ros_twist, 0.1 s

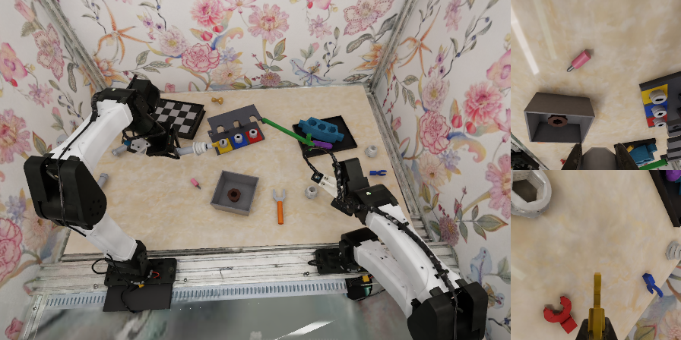R 184 -317 87, 52 -22 -83, 64 -54 55, 10. L 310 193 171, 7 -31 -95, 100 -3 8, 27. Camera -183 -39 834, 53 0 -85, -5 -100 -3

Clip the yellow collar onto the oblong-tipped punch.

right_twist: {linear: {x: 0.032, y: 0.229, z: 0.048}, angular: {x: 0.17, y: -0.18, z: 0.16}}
right_gripper: {position: 0.000}
left_twist: {linear: {x: 0.000, y: 0.000, z: 0.000}, angular: {x: 0.03, y: -0.02, z: 0.01}}
left_gripper: {position: 0.000}
